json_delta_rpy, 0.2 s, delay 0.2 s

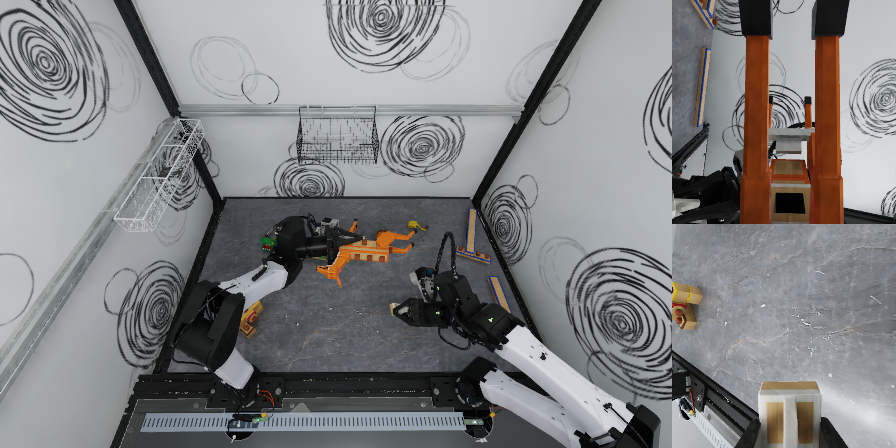R 169 -119 151, 32 64 -70, 20 -77 -61, 30. L 319 -1 265, 12 -99 -2, 24 1 97, 32. Camera -126 65 886, 64 -1 -77, 0 -100 1

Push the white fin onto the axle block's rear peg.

{"right": {"position": {"x": -1.7, "y": -3.8, "z": 25.8}, "rotation": {"roll": 12.6, "pitch": 5.7, "yaw": -3.5}, "grip": 0.20}, "left": {"position": {"x": -9.9, "y": -0.7, "z": 0.7}, "rotation": {"roll": 0.0, "pitch": -0.1, "yaw": -0.6}, "grip": 0.19}}
